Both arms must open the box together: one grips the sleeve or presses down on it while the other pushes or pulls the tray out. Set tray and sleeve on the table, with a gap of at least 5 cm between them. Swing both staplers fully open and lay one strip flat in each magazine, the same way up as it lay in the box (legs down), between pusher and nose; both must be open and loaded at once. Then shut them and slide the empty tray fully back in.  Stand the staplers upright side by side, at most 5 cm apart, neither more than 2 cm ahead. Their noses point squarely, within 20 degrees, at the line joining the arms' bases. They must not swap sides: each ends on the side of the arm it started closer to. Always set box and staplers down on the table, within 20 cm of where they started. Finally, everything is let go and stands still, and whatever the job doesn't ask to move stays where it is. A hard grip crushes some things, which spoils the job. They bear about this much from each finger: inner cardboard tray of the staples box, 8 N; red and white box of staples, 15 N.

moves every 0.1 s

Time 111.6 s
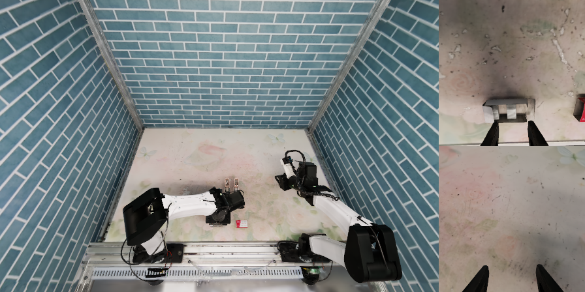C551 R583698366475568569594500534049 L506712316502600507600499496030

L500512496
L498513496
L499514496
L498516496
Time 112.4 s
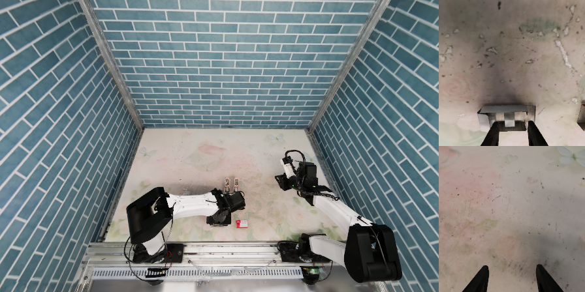C551 R583698366475568569594500534049 L506715316501600507600499497030

L497511495
L496511495
L496511495
L496511495
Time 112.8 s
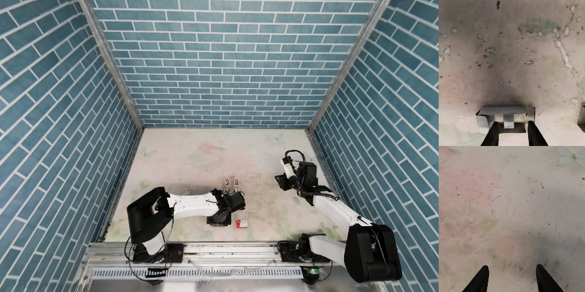C551 R583698366475568569594500534049 L506716316501600507600499497030

L496509495
L498505497
hold
hold
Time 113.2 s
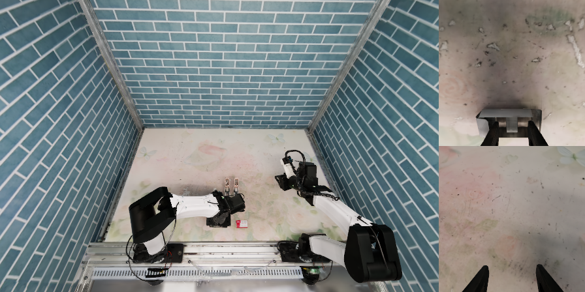C551 R583698366475568569594500534049 L506717315500600506600501498030

hold
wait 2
L499499499500501500508
L498499499500501500507
L498498500
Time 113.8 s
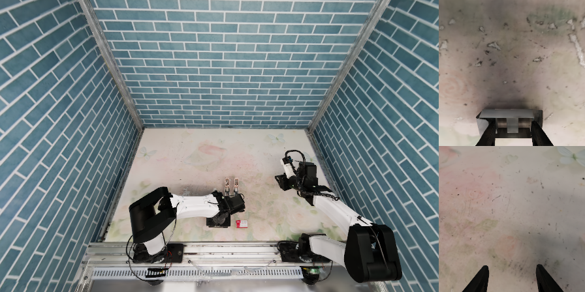C551 R583698366475568569594500534049 L505718314499600506600501498037

L498497500
L498496500500500499507
L497496500500500499507
L497496501500500499511
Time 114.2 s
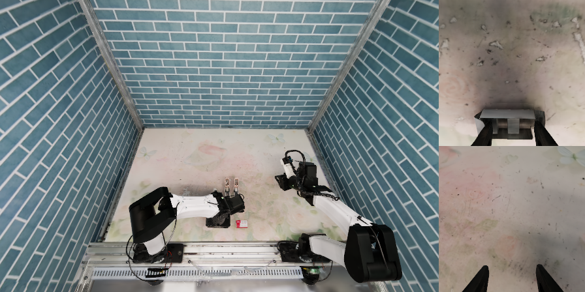C551 R583698366475568569594500534049 L505718314499600506600501498045

L496496501500501499507
L496496500500501499512
L495497500500501499509
L496497500500501499505
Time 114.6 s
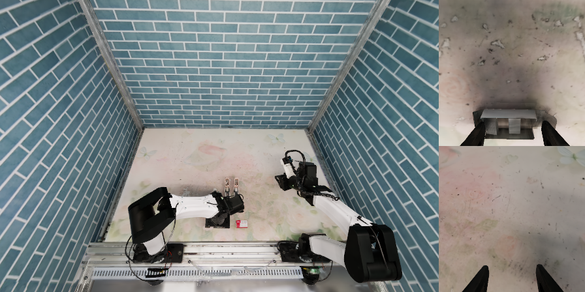C551 R583698366475568569594500534049 L504718314499600506600501498059

L497497500
L499495502
L501494502
L501490502501500498493
